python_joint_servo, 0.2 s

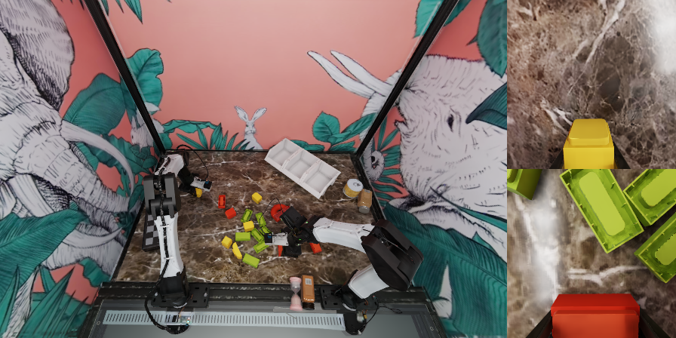R joints 43 90 42 -27 -13 -45, 179 -80 18, 0 32 -95, 100 0 0, 62. L joints 8 138 113 -69 11 113, 444 335 20, -5 -20 -98, -97 25 0, 31. Camera -113 53 894, 63 0 -77, 1 -100 1
right.servo_j([0.753, 1.579, 0.724, -0.477, -0.228, -0.790])
right.gripper.move(0.062)
left.servo_j([0.140, 2.405, 1.970, -1.213, 0.191, 1.974])
left.gripper.move(0.031)

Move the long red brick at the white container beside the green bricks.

right.gripper.move(0.087)
left.servo_j([0.140, 2.407, 1.969, -1.226, 0.213, 1.983])
left.gripper.move(0.055)
